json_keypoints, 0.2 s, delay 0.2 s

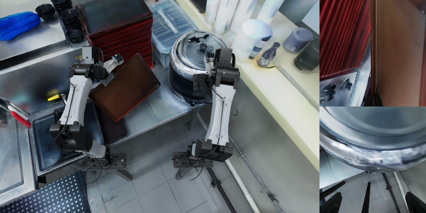R 274 -269 324, 50 1 -87, 3 -100 0, 95. L 374 172 271, 55 -25 -80, -72 -63 -29, 2. Camera -188 -48 992, 46 -1 -89, -3 -100 0
{"right": {"points": [214.0, -270.3, 427.7, 272.3, -211.8, 323.5, 275.7, -326.3, 324.1]}, "left": {"points": [307.8, 202.4, 366.6, 365.5, 165.0, 267.6, 381.6, 179.1, 274.2]}}

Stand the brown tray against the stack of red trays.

{"right": {"points": [214.0, -270.3, 427.7, 272.4, -211.8, 323.6, 275.8, -326.3, 324.1]}, "left": {"points": [376.0, 135.5, 382.9, 460.0, 124.9, 297.2, 472.3, 133.2, 310.6]}}
